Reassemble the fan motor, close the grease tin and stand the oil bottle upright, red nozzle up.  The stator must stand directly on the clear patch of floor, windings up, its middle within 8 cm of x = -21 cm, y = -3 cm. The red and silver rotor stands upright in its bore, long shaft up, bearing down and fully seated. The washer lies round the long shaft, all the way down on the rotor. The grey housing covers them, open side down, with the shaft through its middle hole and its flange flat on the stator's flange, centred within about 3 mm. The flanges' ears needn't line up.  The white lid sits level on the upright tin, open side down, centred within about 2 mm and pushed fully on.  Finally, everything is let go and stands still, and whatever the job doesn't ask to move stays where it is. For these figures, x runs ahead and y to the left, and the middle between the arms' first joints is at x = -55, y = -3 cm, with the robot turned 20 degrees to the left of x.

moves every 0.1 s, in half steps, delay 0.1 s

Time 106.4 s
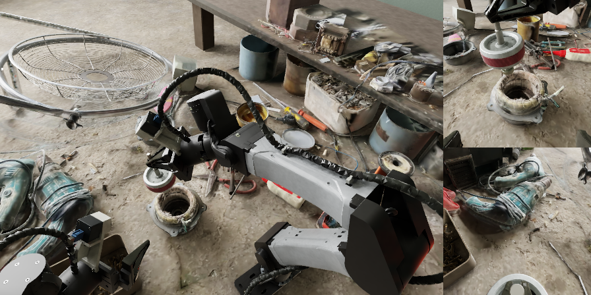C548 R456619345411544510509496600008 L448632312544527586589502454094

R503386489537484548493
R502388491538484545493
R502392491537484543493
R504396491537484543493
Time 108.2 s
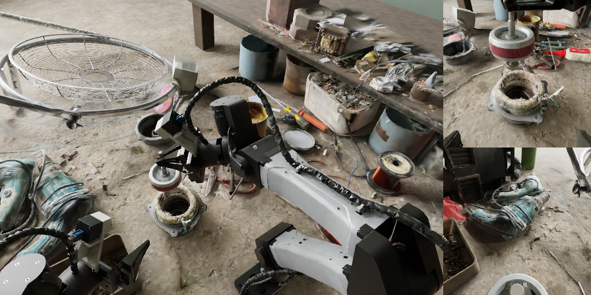C548 R461617344406533509509497600008 L448632312544527586589502454094

R503490495534488524493
R493484498537484527493
R486474502542484530493
R481458507543484534493
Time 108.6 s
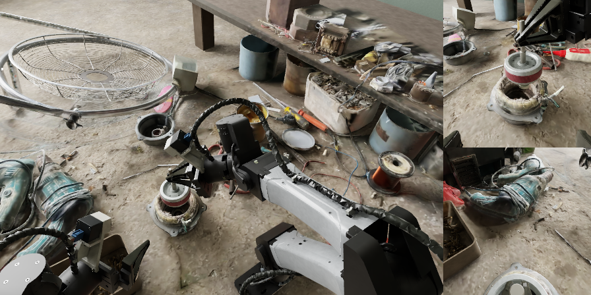C548 R464631343408537509510502599008 L448632312544527586589502454094

R482448509545486533493
R480440510543486534493
R480438510543486534493
R482442509540486532493
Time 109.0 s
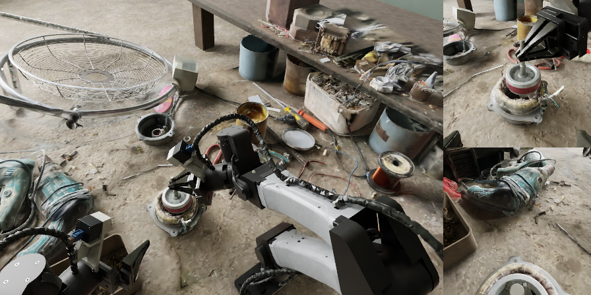C548 R464637343407536509510501600008 L448632312544527586589502454094

R481446507540486530493
R483446507540486530493
R483456507537486527493
R484456509537486527493
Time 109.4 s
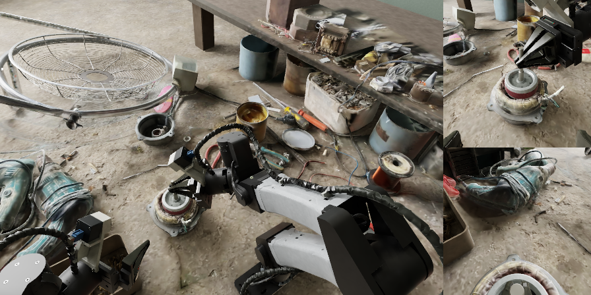C548 R464641343407535509509499600008 L448632312544527586589502454094

R486458508537488527493
R486458508534490524493
R486456510531492522493
R489462512526494518493
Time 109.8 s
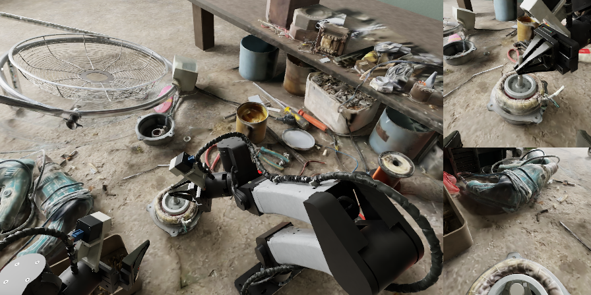C548 R463645343406533508507498600008 L448632312544527586589502454094

R489456512526494518493
R489456512526496518493
R489460512523496516493
R489466513523496514493
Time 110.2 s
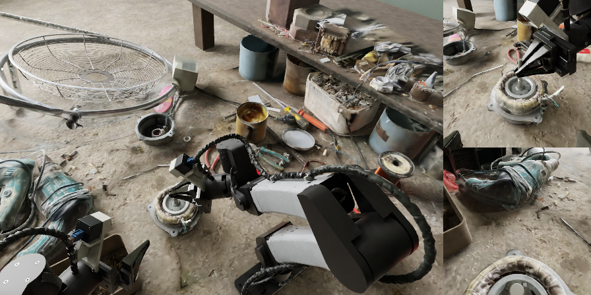C548 R463646344406534507508499600008 L448632312544527586589502454094

R492468515520498513493
R491466513520498513493
R491466513520498513493
R493466512520498513493
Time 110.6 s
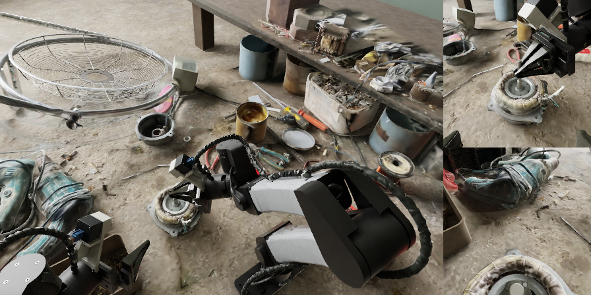C548 R463647344406534507508500600008 L448632312544527586589502454094

R494466514520498513493
R493466512520498513493
R493466512520498513493
R491466513520498513493
R493466512520498513493
R493466512520498513493
R493466512520498513493
R493466512520498513493
R493466512520498513493
R493466512520498513493
R493466512520498513493
R493466510520498513493
R492466509520498511493
R491466511520498511493
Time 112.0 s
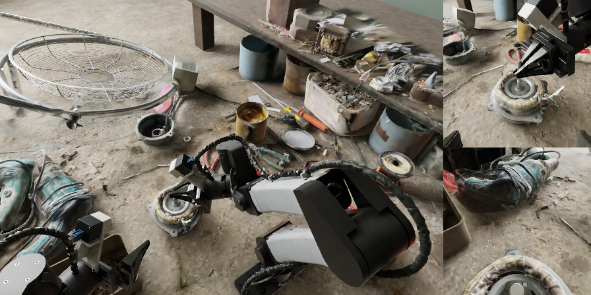C548 R463647344406534507508499600008 L448632312544527586589502454094

R493466510518498512493
R493466512518498512533
R493466510518498512533
R492470509517498510523
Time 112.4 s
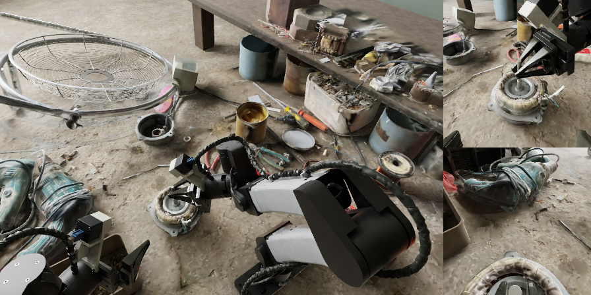C548 R463645344406532508507497600027 L448632312544527586589502454094

R497482503510498505500
R498488501505498503500
R500492500
R521458507499502498500
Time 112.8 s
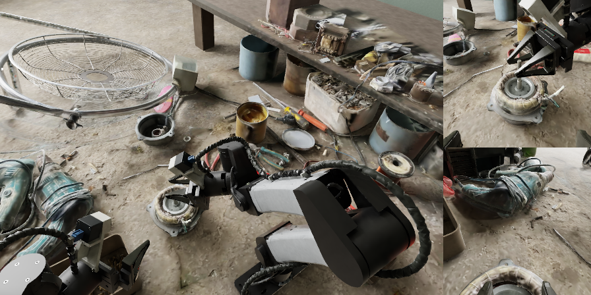C548 R462643345405529509507493599039 L448632312544527586589502454094

R541422513496508493500
R543428534489518482500
R536472538475522472500
R529532544460528462500
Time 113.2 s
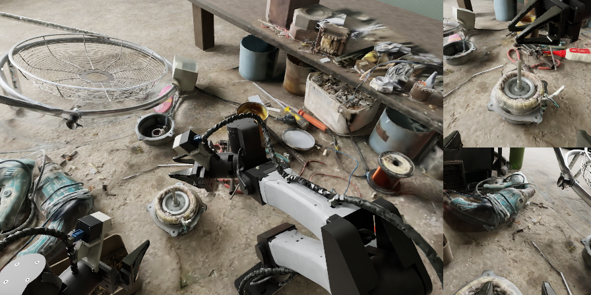C548 R466627351405526517514485598039 L448632312544527586589502454094

R529558552454536455500
R532550562460542455500
R531530566470542459500
R532528568470544459500
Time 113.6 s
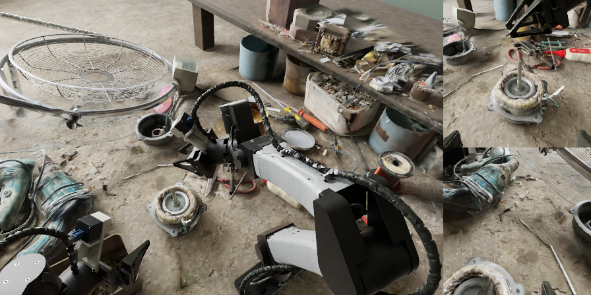C548 R468631361415546525527498596039 L448632312544527586589502454094

R532530568468544459500
R534532567468546459505
R533530565468544459505
R531534566469540457500
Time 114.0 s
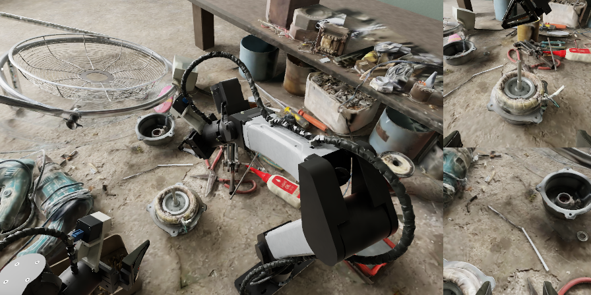C548 R471632374430563534546502589042 L448632312544527586589502454094

R529538566468538455500
R526546568469530451500
R524552564469524451500
R522546541474518460500
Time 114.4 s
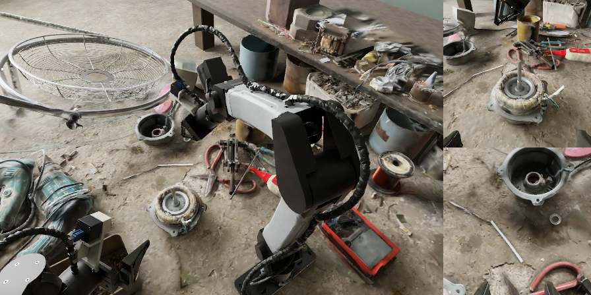C548 R472635388450579536560501580044 L448632312544527586589502454094

R520554534476508459500
R516558533476498459500
R509554533477494463500
R504564530477482463500
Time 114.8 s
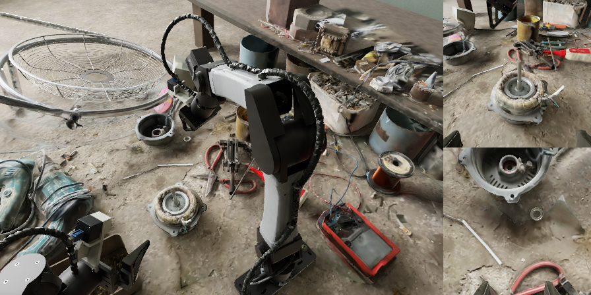C548 R472641399465588531563498578044 L448632312544527586589502454094

R502568522476472461500
R502556514480474468500
R501558504481470470500
R505554495482470472500
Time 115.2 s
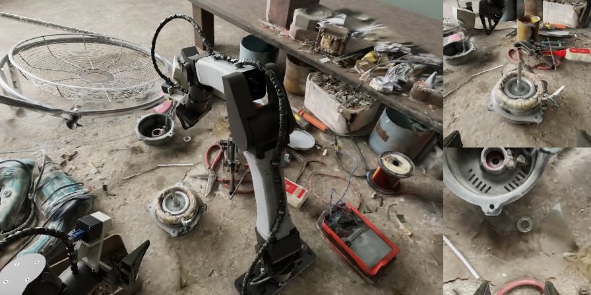C548 R470650408474594522555496583044 L448632312544527586589502454094

R499550502482468474500
R504542493483476478500
R506538484484478480500
R509534481484480480500
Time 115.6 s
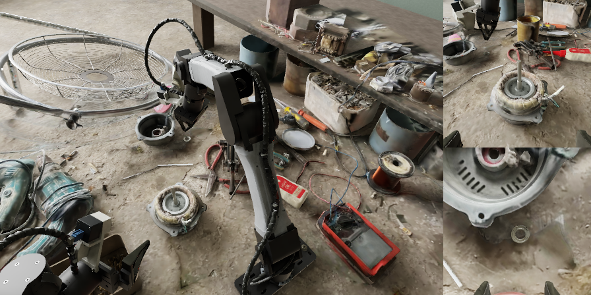C548 R468655412479597516544495589044 L448632312544527586589502454094

R504532486486480481500
R504534486485482484500
R507534481485484484500
R507532481485486484500
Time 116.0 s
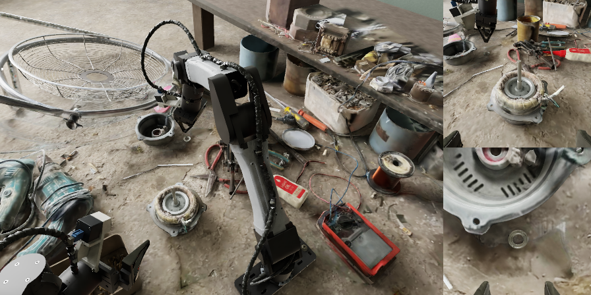C548 R467658414482598513537495593044 L448632312544527586589502454094

R507530481485486484500
R507528481485486484500
R510526476485488485500
R511522472486492487500
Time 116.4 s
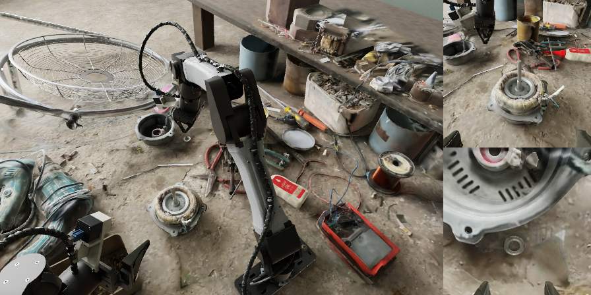C548 R466660416484598511532495594044 L448632312544527586589502454094

R512518470486494487500
R511518472487496489500
R511516474488496489500
R509518474488496489500
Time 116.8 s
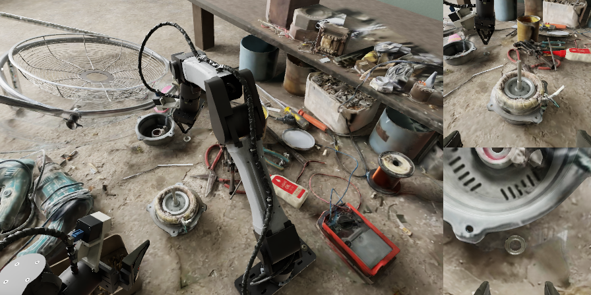C548 R466660415485598510531495595044 L448632312544527586589502454094

R511518474488496489500
R509518474489496491500
R509518474489496491500
R509518474489496491500
R509518474489496491500
R509518474489496491500
R510518476489498491500
R509516481490498493500
R509512487492500494500
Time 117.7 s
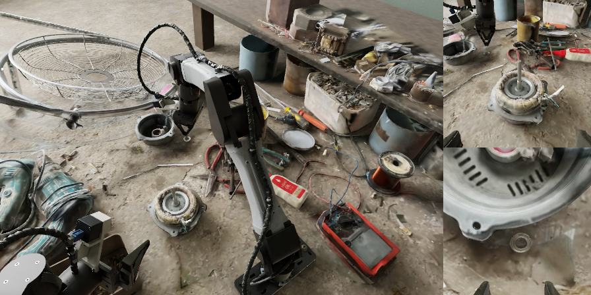C548 R467661413487599507529497596044 L448632312544527586589502454094

R506506492
R503500497
hold
hold
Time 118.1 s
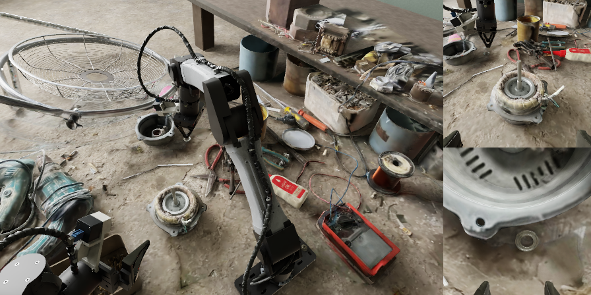C548 R467662412489599505529498596044 L448632312544527586589502454094

R499504504
R497510505
R496514507
R494516508
R490514509
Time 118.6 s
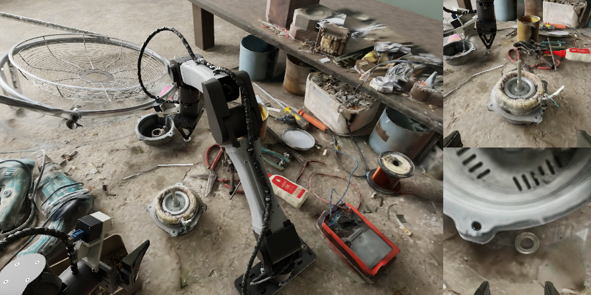C548 R467664413490599504529499596044 L448632312544527586589502454094

R491512511
R491512511
R491512513
R491514513
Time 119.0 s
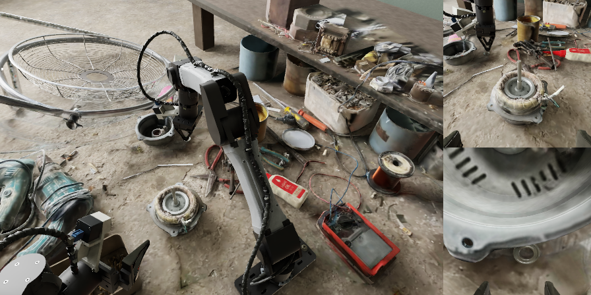C548 R466667413490599503529500596044 L448632312544527586589502454094

R490512515
R488512516505500503500
R488512516
R488512516
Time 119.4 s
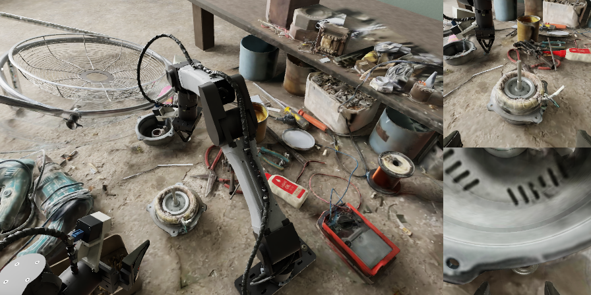C548 R466669414490599503528500596044 L448632312544527586589502454094

R489516513
R493518512
R495516510
R496518507
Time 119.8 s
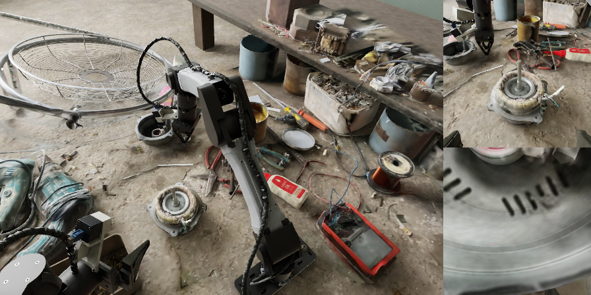C548 R465671415490599504528499596044 L448632312544527586589502454094

R497522505
R499528502
R500530500
R500530500
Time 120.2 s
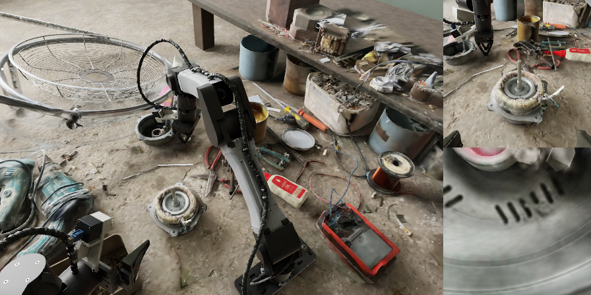C548 R464673416489599505528498596044 L448632312544527586589502454094

R501530498
R500500500
hold
R500498500
hold
R501500498
R503502497
R503506497
R505508495
R505508495500500500495
R503506497500500500495
R503506497500500500490
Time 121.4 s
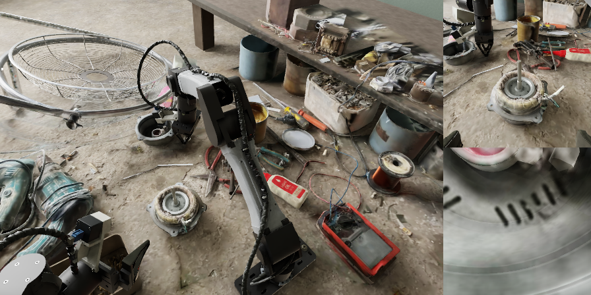C548 R464674416489599505528499596041 L448632312544527586589502454094

R504506501502500499490
R504506501502500499490
R507506502502500499490
R507506502502502499490
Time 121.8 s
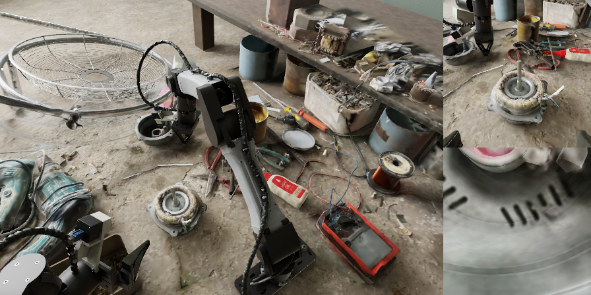C548 R464674415488599504528499596027 L448632312544527586589502454094

R507506502502502499490
R507506502502502499490
R507506504502502499495
R507506502502502499495
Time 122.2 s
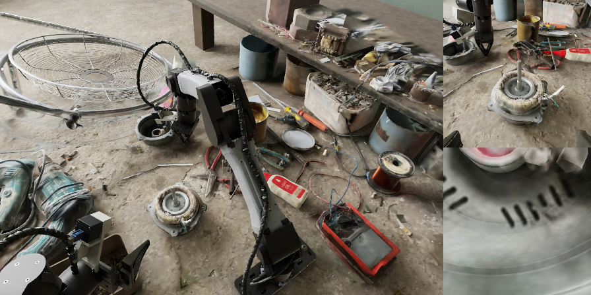C548 R464674415488599504527499596025 L448632312544527586589502454094

R505478505501502498495
R505450505501502498505
R504418491501504498500
R505400474499506498500
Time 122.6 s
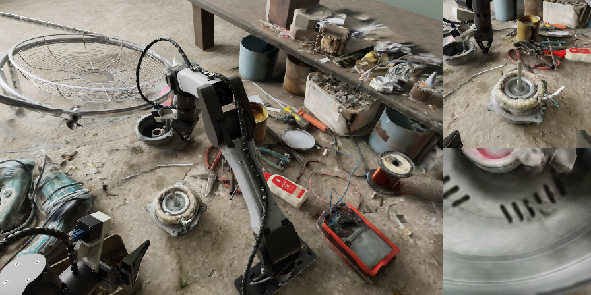C548 R464670416489599505528498596025 L448632312544527586589502454094

R509394435496512499500
R508372410498518501500
R504356397503522503500
R503358395505524503500
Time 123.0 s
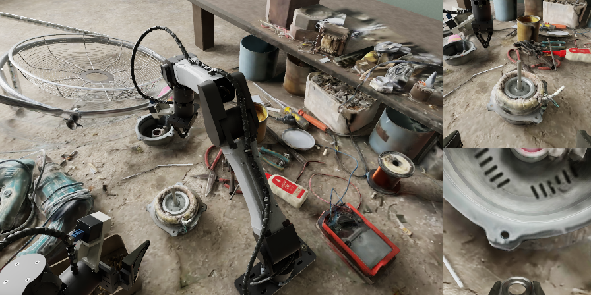C548 R464659407491600502530500595025 L448632312544527586589502454094

R505376395505526503500
R513394392501528502500
R516416398498528501500
R515428406500528500500
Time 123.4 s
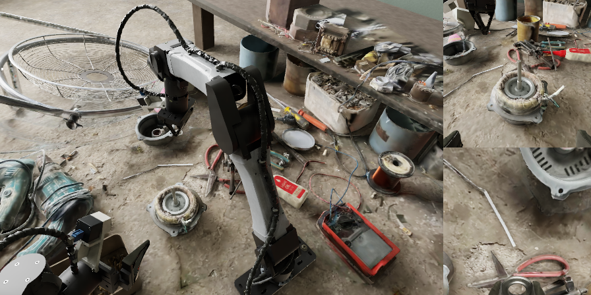C548 R463641391490599505538499593025 L448632312544527586589502454094

R515438413500528500500
R514450411500528500500
R513456409501528502500
R515460408502528501500
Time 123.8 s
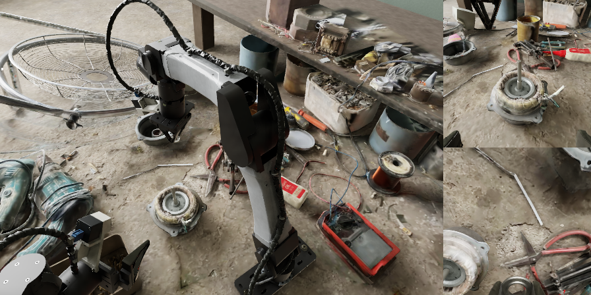C548 R464634377492600505546500589025 L448632312544527586589502454094

R513466409503528503500
R512472409503528503500
R512480411503528503500
R512484411503528503500
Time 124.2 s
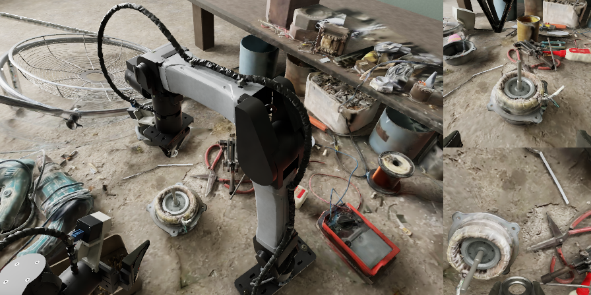C548 R464631361493600505553500585025 L448632312544527586589502454094

R512488418503528503500
R511488428504528505500
R509490452505526505500
R509504473505522505500
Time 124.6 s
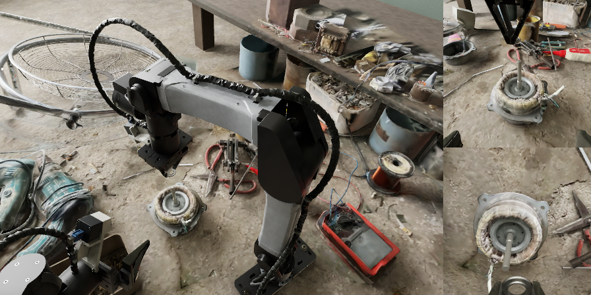C548 R465630347494600504559500581025 L448632312544527586589502454094

R507514488505518505500
R505520495505514505500
R500510500507510509500
R497504503507508510500
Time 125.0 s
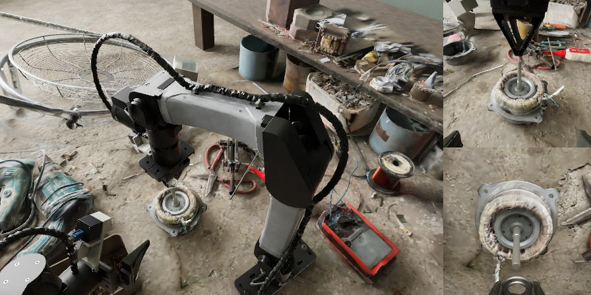C548 R466634343496600504564499577025 L448632312544527586589502454094

R497502505509506510500
R497504505507506509500
R497506505507506509500
R497506505507506509500
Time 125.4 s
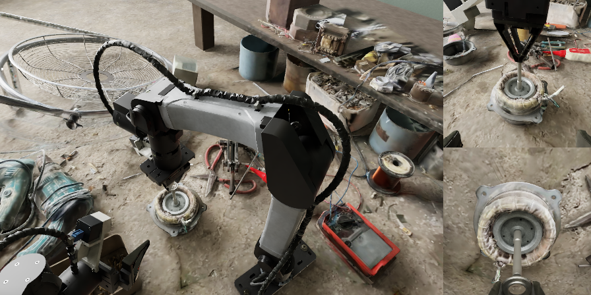C548 R466637343496600504565500576025 L448632312544527586589502454094

R499502504507504509500
R499496504507504509500
R499494504506504507500
R499494504506504507500
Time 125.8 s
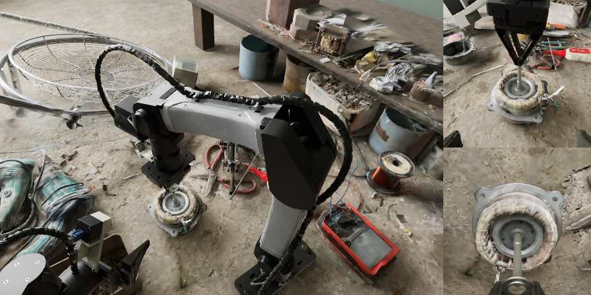C548 R466638343495600505565500576025 L448632312544527586589502454094

R499494504506504507500
R499494504506504507500
R499494504506504507500
R499494504506504507500
R499494504505504505500
R499494504506504507500
R499494504505504505500
R501494504504504505500
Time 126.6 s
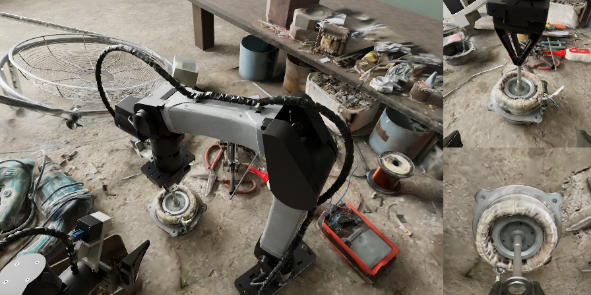C548 R466639343494600506565500576025 L448632312544527586589502454094

R501492502503504503500
R502492501503504503500
R502492501503504503500
R502492501
R502492501
R502492501
R502492501
R501494502
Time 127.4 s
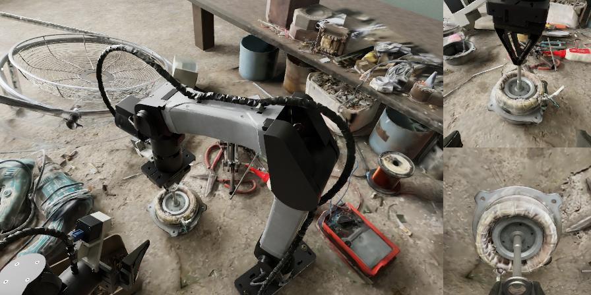C548 R466638343493600506566500575025 L448632312544527586589502454094

hold
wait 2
R501506502
R500512500
R500518500
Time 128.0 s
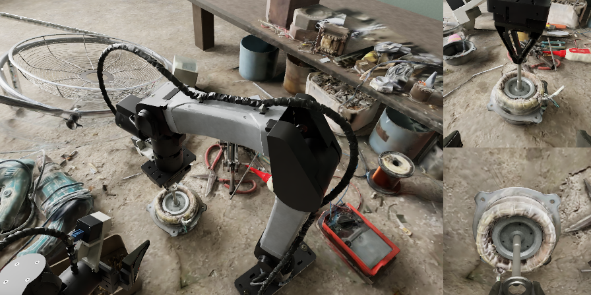C548 R466638344493599507566500575025 L448632312544527586589502454094

R498518501
R498520501
R498518501
R498518501
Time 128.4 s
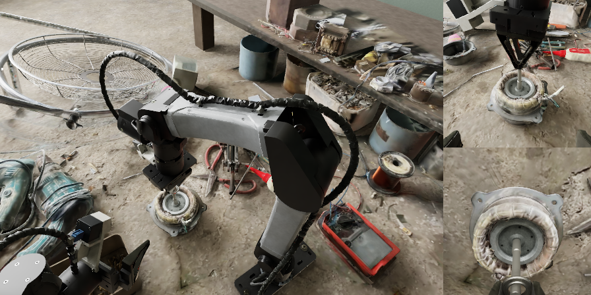C548 R466641343493599507567500575025 L448632312544527586589502454094

R498518501
R498520501
R498520501
R498520501
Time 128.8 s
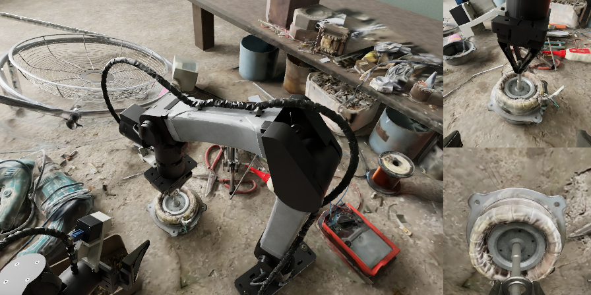C548 R466644343492599507567500575025 L448632312544527586589502454094

R498516501
R498518501
R498520501
R498522501
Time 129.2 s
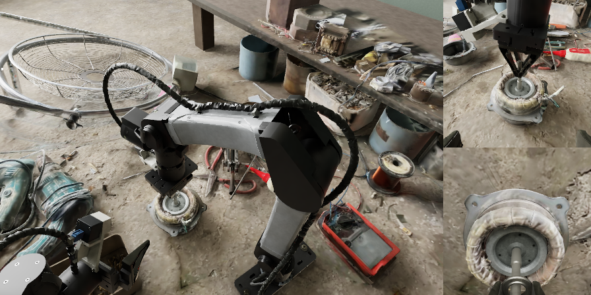C548 R466646344492599508567500575025 L448632312544527586589502454094

R498524501
R498524501
R498526501
R498526501
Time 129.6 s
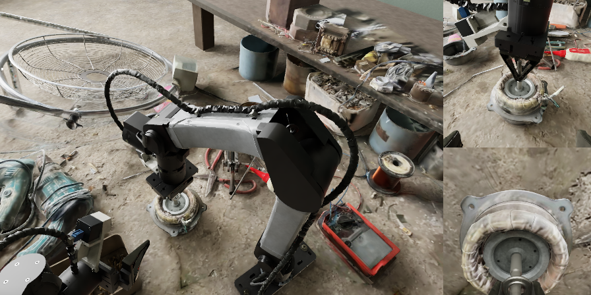C548 R466649343492599508567500575025 L448632312544527586589502454094

R498526501
R498528501
R498528501
R498530501
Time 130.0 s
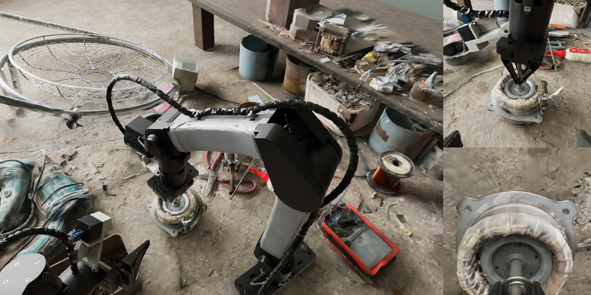C548 R466651343491599508567500575025 L448632312544527586589502454094

R500528500
R498528499
R498528499
R499530498
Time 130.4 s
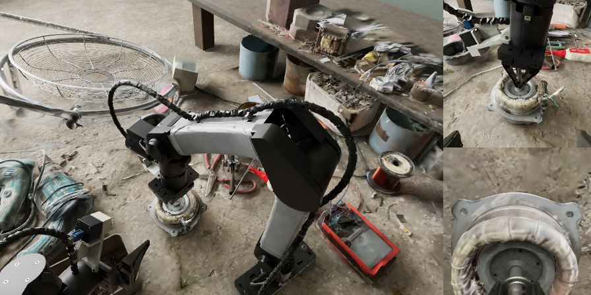C548 R466653343491599508567500575025 L448632312544527586589502454094

R500532500
R500532500
R500532500
R500532500
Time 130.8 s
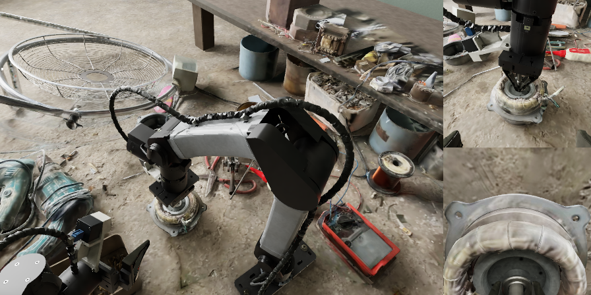C548 R466656343491599508567500575025 L448632312544527586589502454094

R500532500
R501536498
R505540496496500493500
R507546496495500491500
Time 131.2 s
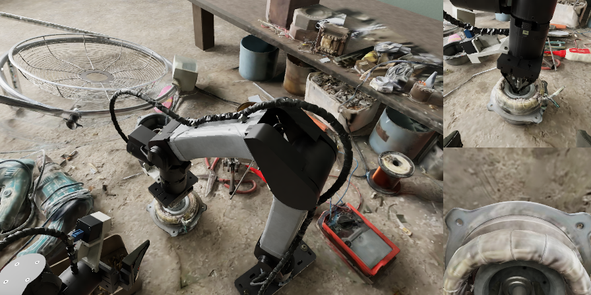C548 R465657344489599509567500575025 L448632312544527586589502454094

R500500500500500500500
hold
R500500500
hold
R500500500500500500514
R500500500500500500510
R500500500500500500505
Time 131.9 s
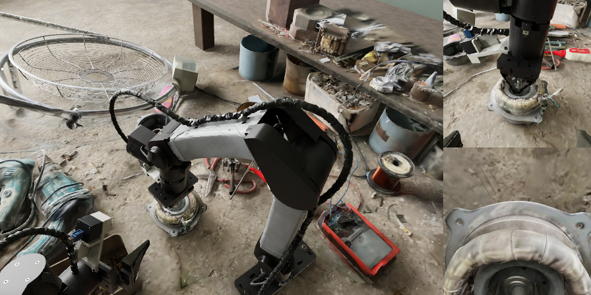C548 R465657344489599510567500575032 L448632312544527586589502454094

hold
hold
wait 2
R499462498
R501422498
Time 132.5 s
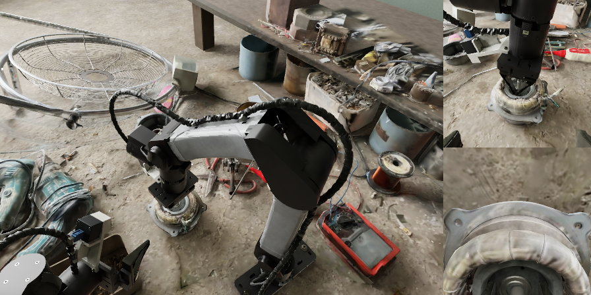C548 R465657344489599510567500575034 L448632312544527586589502454094

R500384500
R500366500
R509386516499506498500
R516414535500510494500
